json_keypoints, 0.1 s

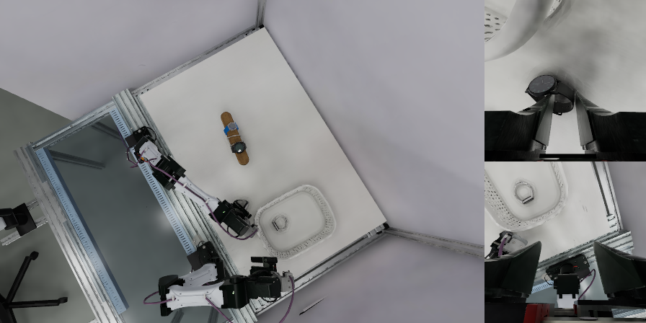R 192 -392 241, 50 -24 -83, -42 -91 0, 85. L 214 -154 21, 33 -26 -91, -90 -39 -21, 33. Camera 246 -106 1397, 7 10 -99, 86 -51 1
{"right": {"points": [131.8, -363.1, 341.0, 214.4, -344.1, 241.1, 170.2, -439.2, 241.5]}, "left": {"points": [174.3, -123.2, 129.7, 190.1, -164.2, 15.0, 237.2, -144.0, 26.3]}}

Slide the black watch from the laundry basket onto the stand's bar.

{"right": {"points": [131.7, -363.1, 340.9, 214.4, -344.3, 241.1, 170.3, -439.2, 241.6]}, "left": {"points": [167.3, -127.3, 130.1, 192.3, -166.4, 18.3, 220.7, -154.1, 24.8]}}
